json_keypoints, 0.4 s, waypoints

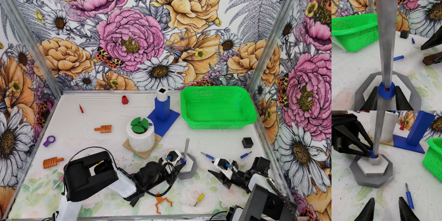R 220 -257 75, 57 73 -36, 82 -52 24, 36. L 249 -127 68, 57 -79 -22, -81 -59 0, 25. Camera -145 -50 876, 65 -1 -76, -2 -100 0
{"right": {"points": [151.4, -345.5, 118.7, 197.3, -242.7, 68.6, 243.2, -272.0, 81.9]}, "left": {"points": [180.6, -31.9, 94.0, 231.2, -139.8, 67.7, 267.7, -113.4, 67.7]}}

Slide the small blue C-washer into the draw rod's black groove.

{"right": {"points": [151.4, -345.5, 118.8, 197.1, -242.6, 68.5, 243.4, -272.1, 82.0]}, "left": {"points": [183.0, -35.3, 94.9, 243.9, -136.0, 69.0, 260.0, -124.2, 68.9]}}
